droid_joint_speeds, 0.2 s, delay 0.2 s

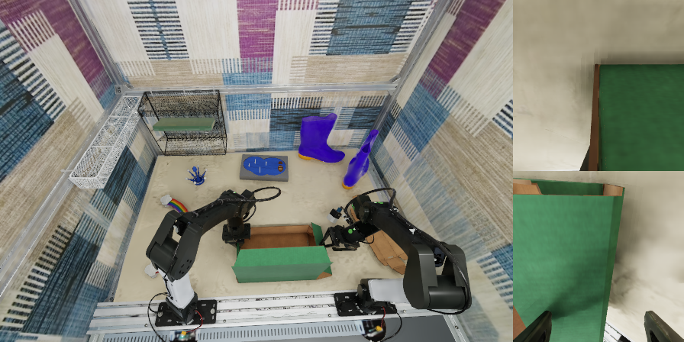R joints -3 78 44 -65 -38 -10, 176 -210 78, -10 62 -78, 3 -78 -63, 75. L joints -35 103 69 -66 9 -33, 210 129 43, -24 -2 -97, -1 -100 3, 8. Camera -104 67 878, 63 -2 -77, -4 -100 -1

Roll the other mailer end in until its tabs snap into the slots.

[0.78, -0.05, 0.23, 0.26, 0.51, 1.01, 0.29, 0.01, -0.02, -0.02, 0.02, 0.05, 0.02, 1.00]
